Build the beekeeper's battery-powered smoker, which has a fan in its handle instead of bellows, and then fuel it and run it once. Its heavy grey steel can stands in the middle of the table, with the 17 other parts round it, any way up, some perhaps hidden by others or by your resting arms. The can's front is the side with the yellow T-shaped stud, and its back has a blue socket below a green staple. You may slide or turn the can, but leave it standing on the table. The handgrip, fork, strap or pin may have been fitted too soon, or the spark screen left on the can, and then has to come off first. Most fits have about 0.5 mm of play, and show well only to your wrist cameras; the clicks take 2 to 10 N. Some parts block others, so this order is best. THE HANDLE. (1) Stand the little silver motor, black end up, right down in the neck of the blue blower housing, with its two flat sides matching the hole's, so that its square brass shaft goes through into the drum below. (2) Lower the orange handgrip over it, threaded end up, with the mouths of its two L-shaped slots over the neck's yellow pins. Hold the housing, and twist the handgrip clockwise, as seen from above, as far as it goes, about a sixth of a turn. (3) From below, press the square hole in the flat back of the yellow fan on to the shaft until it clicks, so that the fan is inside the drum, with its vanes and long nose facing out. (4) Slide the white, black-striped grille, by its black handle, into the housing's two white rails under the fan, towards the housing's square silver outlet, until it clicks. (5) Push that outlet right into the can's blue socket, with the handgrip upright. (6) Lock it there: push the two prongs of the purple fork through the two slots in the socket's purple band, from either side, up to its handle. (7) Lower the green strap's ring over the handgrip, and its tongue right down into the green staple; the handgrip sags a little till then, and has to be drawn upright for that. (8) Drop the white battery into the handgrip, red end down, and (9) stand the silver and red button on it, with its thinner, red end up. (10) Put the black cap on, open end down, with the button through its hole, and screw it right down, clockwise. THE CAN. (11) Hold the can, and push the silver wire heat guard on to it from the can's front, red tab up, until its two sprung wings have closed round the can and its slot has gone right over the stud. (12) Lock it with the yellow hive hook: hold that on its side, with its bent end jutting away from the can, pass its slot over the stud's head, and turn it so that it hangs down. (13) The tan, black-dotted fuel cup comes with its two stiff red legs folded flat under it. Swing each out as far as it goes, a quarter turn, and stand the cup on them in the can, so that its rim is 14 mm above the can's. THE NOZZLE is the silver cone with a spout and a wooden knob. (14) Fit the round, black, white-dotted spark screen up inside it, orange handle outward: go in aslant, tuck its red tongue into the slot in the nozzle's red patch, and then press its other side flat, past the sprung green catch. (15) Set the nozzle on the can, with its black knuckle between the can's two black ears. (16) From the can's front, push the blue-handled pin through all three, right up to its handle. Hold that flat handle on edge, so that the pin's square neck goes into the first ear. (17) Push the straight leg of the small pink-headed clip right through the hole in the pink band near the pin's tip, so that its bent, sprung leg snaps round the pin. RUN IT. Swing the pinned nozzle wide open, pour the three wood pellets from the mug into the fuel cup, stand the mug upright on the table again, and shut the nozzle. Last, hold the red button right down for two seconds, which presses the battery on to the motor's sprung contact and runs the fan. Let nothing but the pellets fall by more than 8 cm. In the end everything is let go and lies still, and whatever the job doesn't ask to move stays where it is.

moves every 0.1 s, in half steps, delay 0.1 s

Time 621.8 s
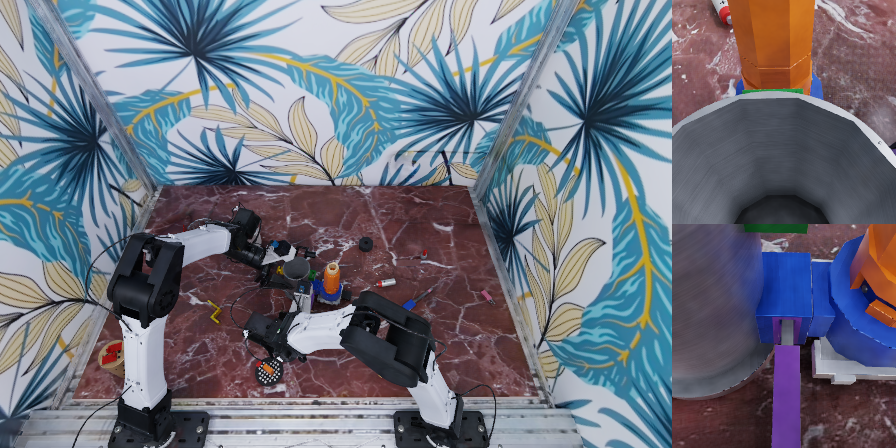C551 R484715347516569570598498479020 L476703366584552482480498402072

R500496484
R500496484
R501496489
R502496496
R503496500
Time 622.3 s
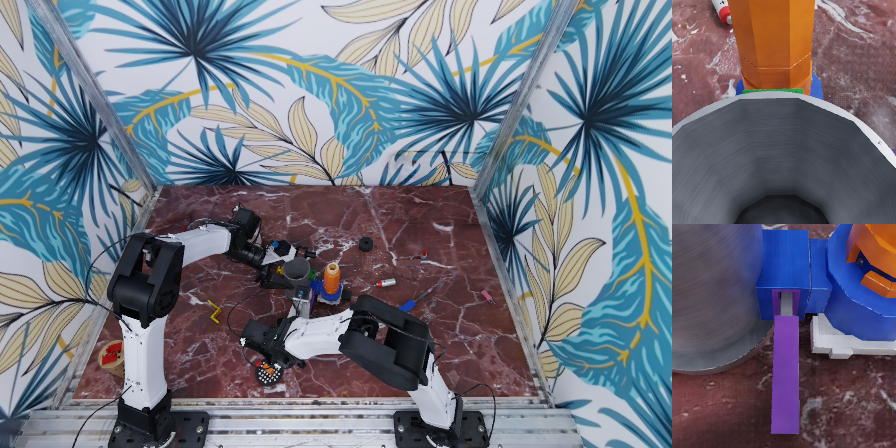C551 R483715343516569570598498479020 L476703366584552482480497402072

R503496500
R503496500
R503496500
R501496502
R501496502
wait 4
R500498500502500499480
R498498501500500500480
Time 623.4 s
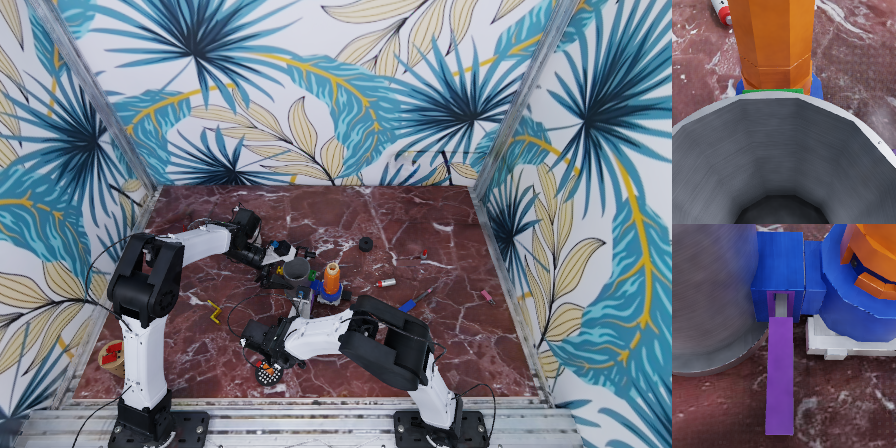C551 R484715343517569570598498478013 L476703366584552482480497402072

R498498501500500500494
hold
hold
R497498500
hold
R496498501
R496498501
R496498501
R496498501
R496498501
R496498501
R496498501
R496498501
R496498501
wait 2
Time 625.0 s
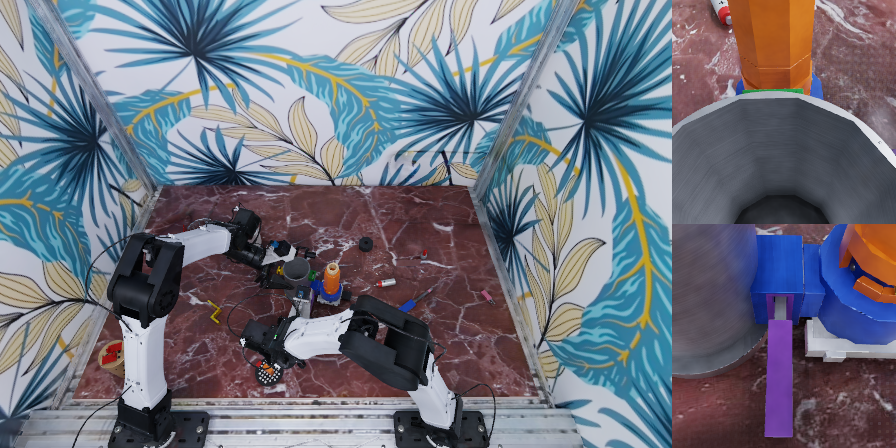C551 R484714343517569571598497478000 L476703366584552482480497402072

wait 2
R501500504
R502500509
R503500513
R503500516
R502500519
R504500520
R505500522
R504502520
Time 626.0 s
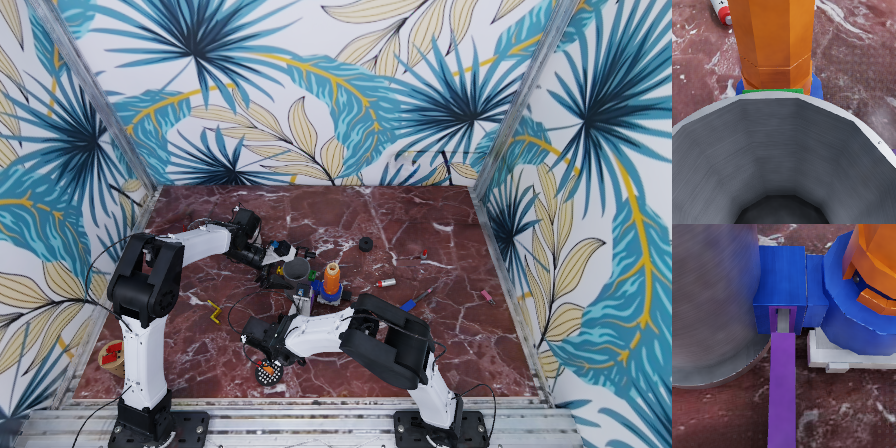C551 R484714345518568571598497478000 L476703366584552482480497402072

R504502520
R505502525
R506502526
R506502526
R505502522
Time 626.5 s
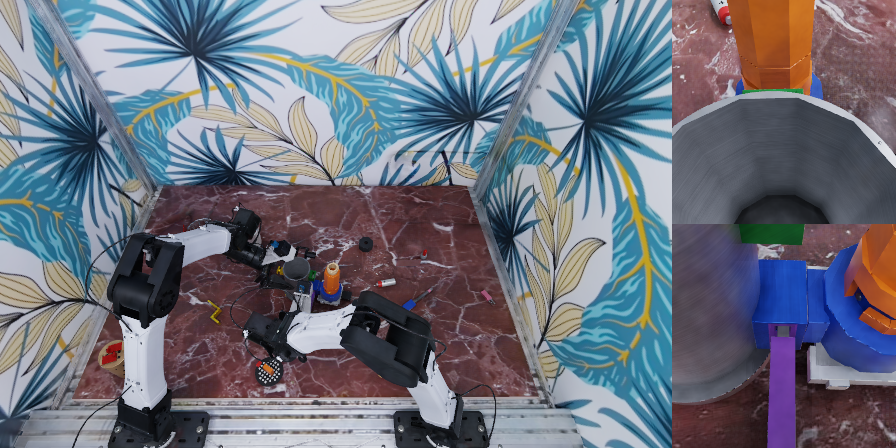C551 R484714347518568571598496479000 L476703366584552482480497402072

R503502516
R503502513
R503502513
R503502513
R503502513
R503502513
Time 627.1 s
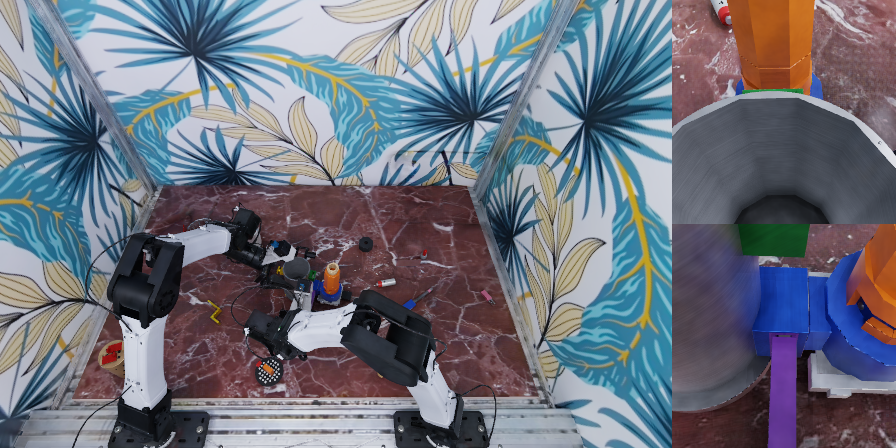C551 R484714348518569571598496480000 L476703366584552482480497402072

R503502513
R503500513
R504498512
R504498512
R506496511
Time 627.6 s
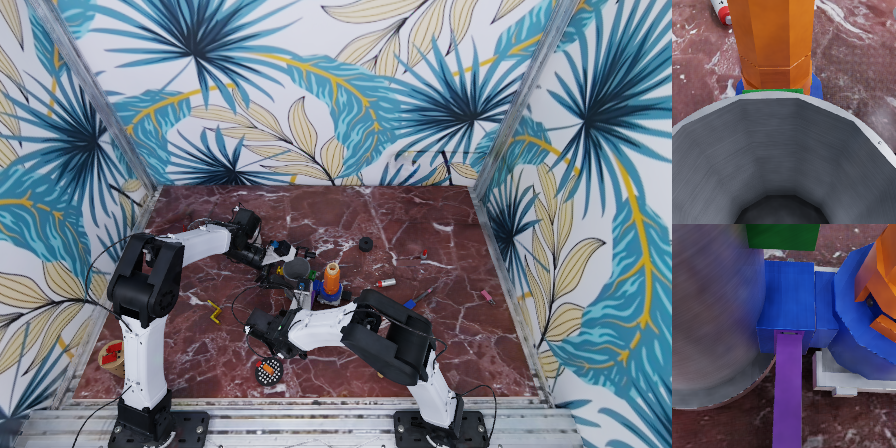C551 R484715348517570569598496481000 L476703366584552482480497402072

R506496511
R506496511
R504494505
R503492500
R500484487503502500500
R498478476
R512460464498498501500
R524442457496496501500
R557416456493492501500
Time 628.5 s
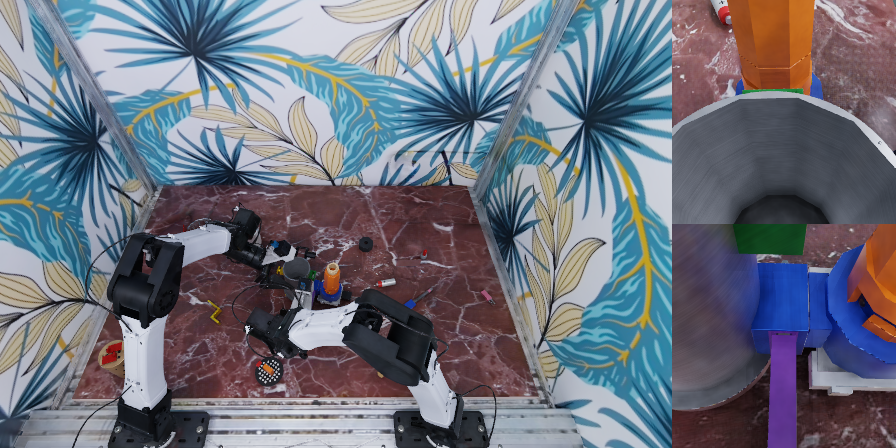C551 R485713347516570569598498479000 L476703366584552482480497402072

R584410455487490497500
R608410456481486495500
R621412462477484493500
R626416462474482490500
R623422457473478489500
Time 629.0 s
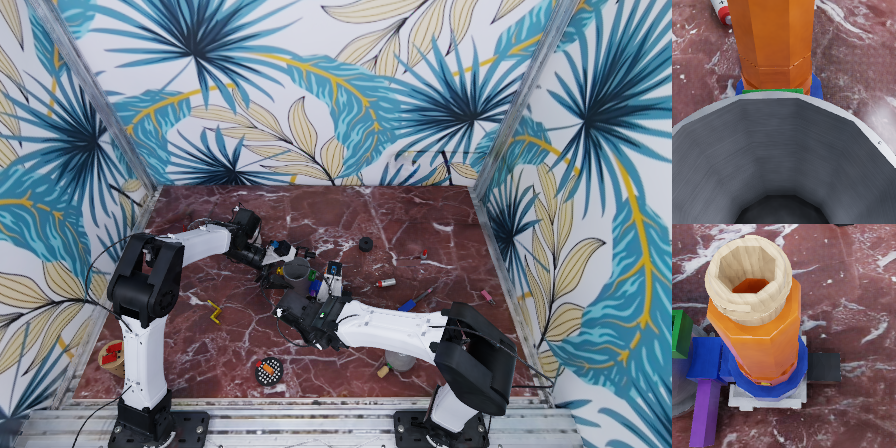C551 R500692345511572569598504480000 L476703366584552482480497402072

R618428456470476485500
R619434453467474485500
R612436453466472486500 L497500484
R600428455467472491500 L494498467500496500490
R583432456469470494500 L491498454
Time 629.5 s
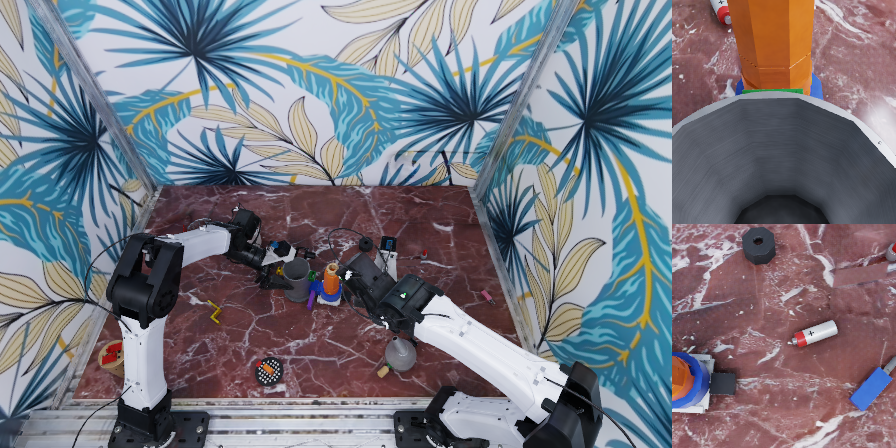C551 R529669344509577563599502483000 L475703365584552482480497402072

R572442455471470495500 L491498454500494500490
R553460454471468495500 L493498459503494497490
R538468459473470499500 L494496464503492497490
R524474463477470500500 L494496464503492497490
R516476466478472502500 L494496464502492496490
